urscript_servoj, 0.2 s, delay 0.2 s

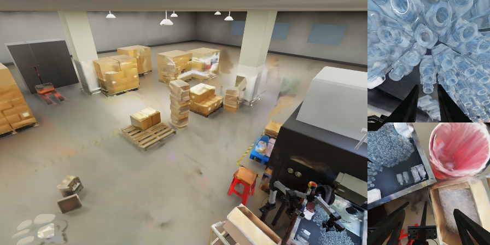R joints -13 78 99 -83 -5 -12, 280 -241 309, 47 -2 -88, -1 -100 1, 92. L joints -8 142 137 -85 0 -77, 473 124 86, 1 -1 -100, 94 -35 1, 37. Camera 671 -1676 2077, -76 36 -54, 43 90 0
servoj([-0.2289, 1.3585, 1.7197, -1.4518, -0.0865, -0.2007]) # right
rq_move(0) # right
servoj([-0.1388, 2.4739, 2.3992, -1.4903, 0.0036, -1.3478]) # left
rq_move(153) # left

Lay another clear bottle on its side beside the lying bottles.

servoj([-0.1392, 2.4798, 2.4122, -1.4973, 0.0046, -1.3475]) # left
rq_move(189) # left
